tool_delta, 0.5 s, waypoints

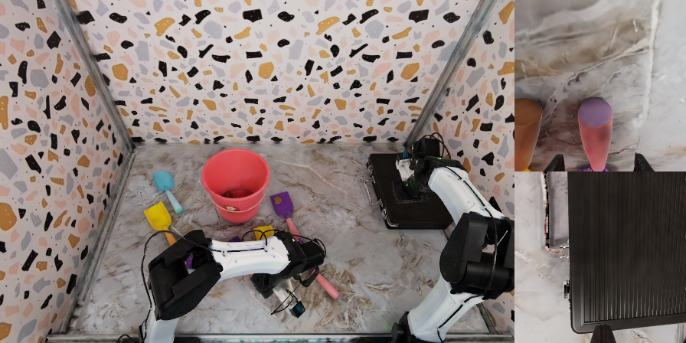R 458 740 531, 16 93 33, 98 -18 1, 0. L 22 830 299, -21 97 15, -74 -6 -67, 44. Camera 876, 0 76 65, 100 0 0

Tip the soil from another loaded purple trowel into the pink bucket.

R500500500 L610373421519514507512
